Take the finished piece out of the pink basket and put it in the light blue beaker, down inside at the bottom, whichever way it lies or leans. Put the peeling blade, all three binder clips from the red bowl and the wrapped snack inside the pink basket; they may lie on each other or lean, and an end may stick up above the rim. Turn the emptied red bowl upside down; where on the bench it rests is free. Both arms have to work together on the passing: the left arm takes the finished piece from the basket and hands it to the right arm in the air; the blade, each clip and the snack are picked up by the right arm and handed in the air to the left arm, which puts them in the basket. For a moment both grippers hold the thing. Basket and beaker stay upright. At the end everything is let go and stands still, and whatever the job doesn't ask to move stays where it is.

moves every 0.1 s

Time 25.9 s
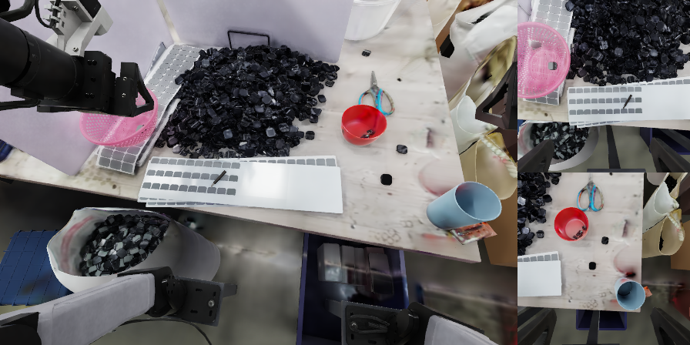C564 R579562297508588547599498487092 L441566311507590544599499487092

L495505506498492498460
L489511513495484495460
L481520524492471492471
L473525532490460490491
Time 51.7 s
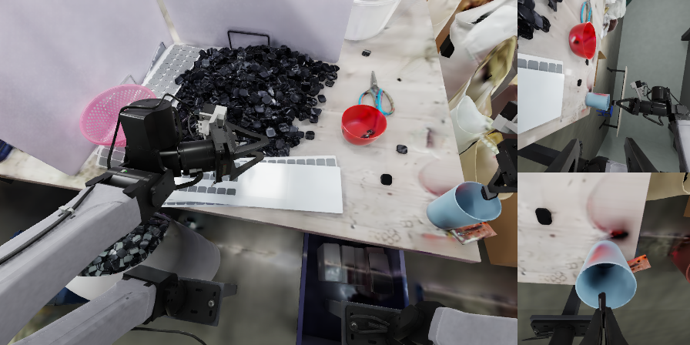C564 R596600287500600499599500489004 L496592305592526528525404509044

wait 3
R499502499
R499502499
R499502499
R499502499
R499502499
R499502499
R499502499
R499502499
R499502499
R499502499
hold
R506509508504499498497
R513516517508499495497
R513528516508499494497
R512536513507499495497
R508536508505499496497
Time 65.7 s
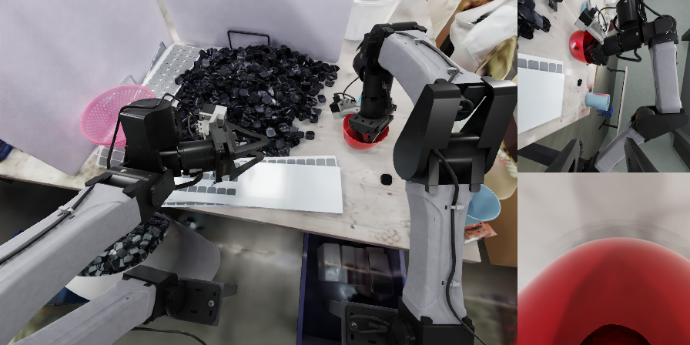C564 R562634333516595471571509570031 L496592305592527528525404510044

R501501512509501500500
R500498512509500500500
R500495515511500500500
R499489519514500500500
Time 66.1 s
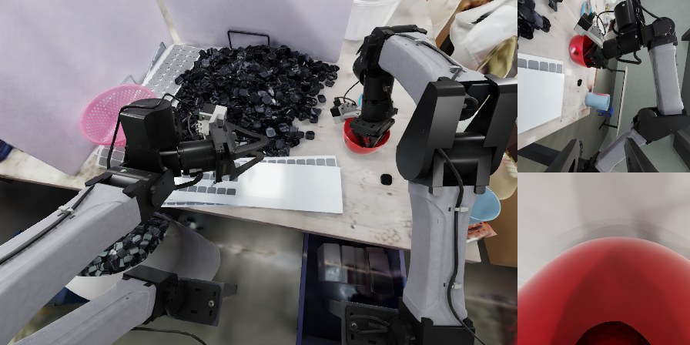C564 R563634329516593468571512569031 L496592305592527528525404510044

R498482522517500500500
R497474530523500500500
R496465537528500500500
R495458544531500500500
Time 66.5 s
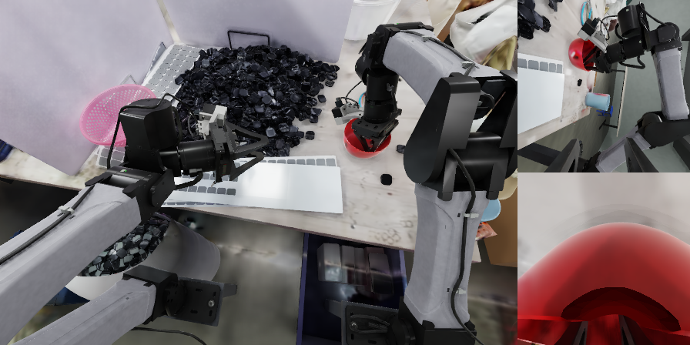C564 R563630327516594470571510569031 L496592305592527528525404510044

R494456547532501500500
R494460546530501501500
R493463546528501501500
R492466546527500501500
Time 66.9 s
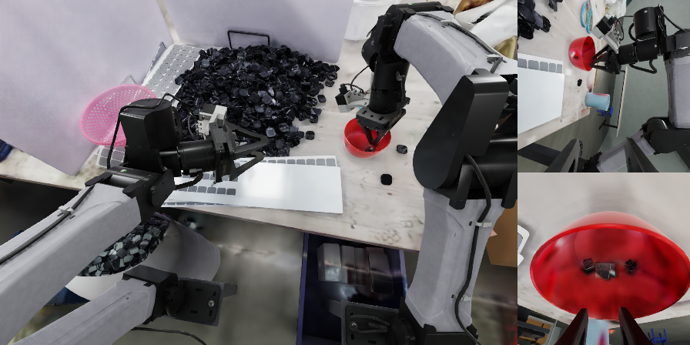C564 R563622330516596478572504569031 L496592305592527528525404510044

R491467545526500501500
R491470540524500501500
R492471537523500501500
R493473535522499501500
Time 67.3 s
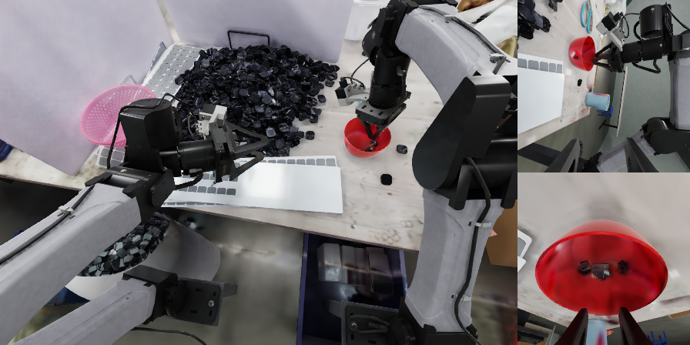C564 R562620331516597482573501569031 L496592305592527528525404510044

R493474535521499502500
R493475535521499502500
R493476535521499501500
R494477533520499501500
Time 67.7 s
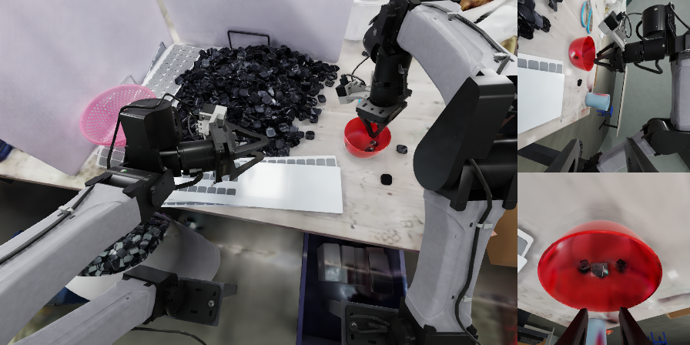C564 R562619332516597483573500569031 L496592305592527528525404510044

R494479533519499501500
R496486531517500501500
R497495526513500501500
R498503520509500501500
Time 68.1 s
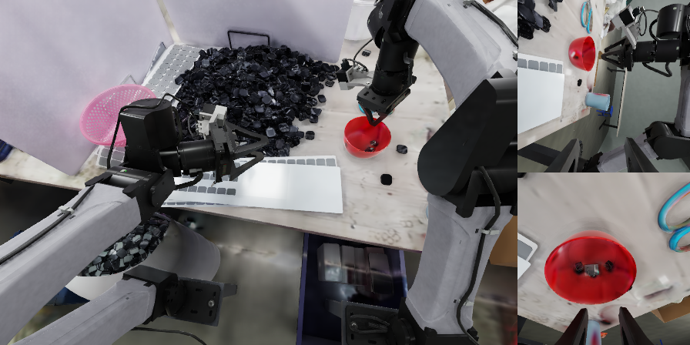C564 R561612337516599495572492569032 L496592305592527528525404510044

R499506516506500501500
R499505512504500501500
R499505507
R500505503
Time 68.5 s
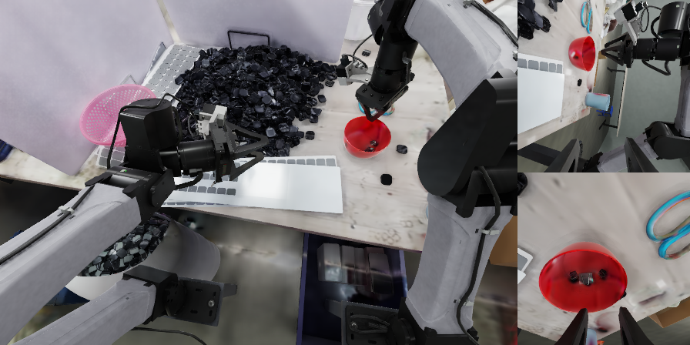C564 R560612340515599500572489568032 L496592305592527528525404510044

R500505501
R501505499
R501505498
R501505498
R501505498
R501504498
R501504498
R501504498
R501504498
R501504498
R501504498
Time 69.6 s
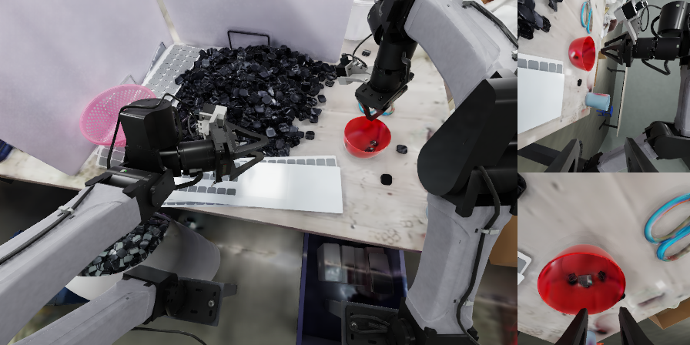C564 R560613341515599501572489568032 L496592305592527528525404510044

R500503498
R500502498
hold
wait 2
R500507497500496501500
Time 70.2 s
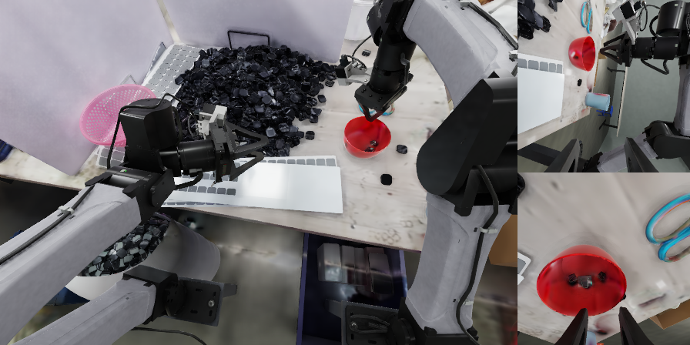C564 R560614340515599500572490568032 L496592305592527528525404510044

R499514495501493503500
R500522485498491504500
R501518481499492505500
R504508487501495503500
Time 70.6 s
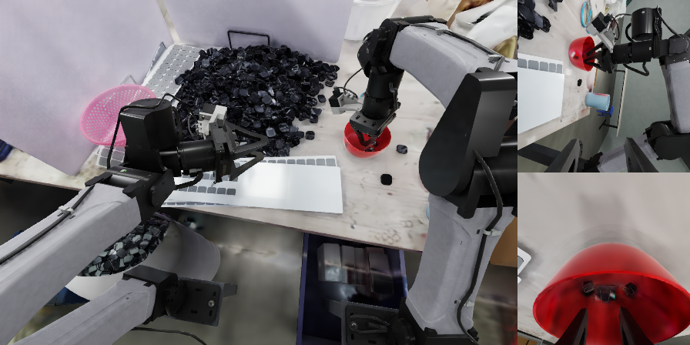C564 R559628330512598485568503573032 L496592305592527528525404510044

R506503494501499502500
R506501503502500501500
R505503503501500501500
R504505502
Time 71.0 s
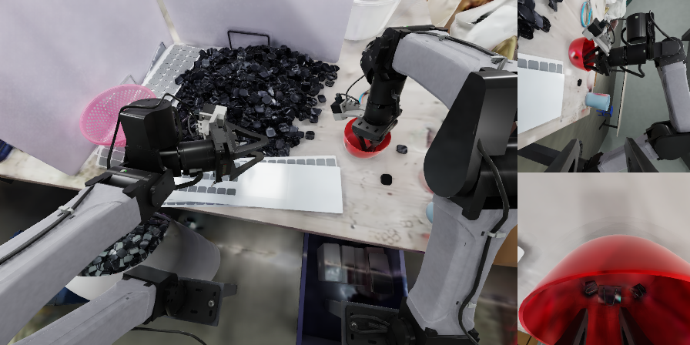C564 R561630329511598484568504573032 L496592305592527528525404510044

R504507502500500501500
R503506502
R503505501
R502503502
